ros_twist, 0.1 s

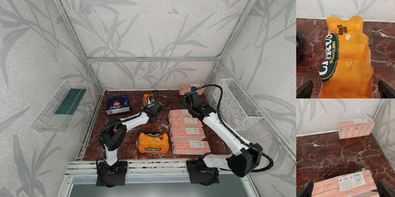R 370 -240 283, 80 -24 -55, -24 -97 8, 91. L 409 39 155, 82 7 -57, 9 -100 0, 92. Camera -116 57 901, 64 0 -77, -1 -100 -1

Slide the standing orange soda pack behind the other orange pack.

right_twist: {linear: {x: 0.000, y: 0.000, z: 0.000}, angular: {x: 0.00, y: 0.00, z: 0.00}}
right_gripper: {position: 0.091}
left_twist: {linear: {x: -0.004, y: 0.001, z: -0.014}, angular: {x: 0.00, y: 0.00, z: 0.00}}
left_gripper: {position: 0.093}
